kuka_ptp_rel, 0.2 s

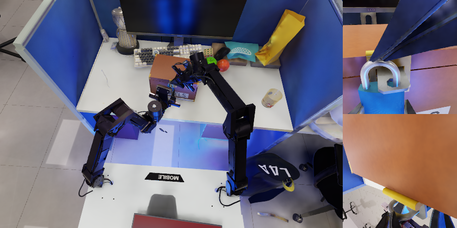R joints 23 122 112 -42 -35 53, 465 -5 171, 22 72 -66, -23 -62 -75, 0. L joints -41 126 56 68 -20 0, 463 3 112, 94 -33 -3, -33 -94 2, 37. Camera -118 -21 908, 48 1 -88, 6 -100 2

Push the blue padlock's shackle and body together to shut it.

R: PTP_REL {A1 -0.51, A2 -0.23, A3 0.75, A4 -1.61, A5 -0.36, A6 -0.35}
L: PTP_REL {A1 -0.04, A2 0.03, A3 0.04, A4 0.00, A5 -0.09, A6 0.00}
L: GRIP(26.6)
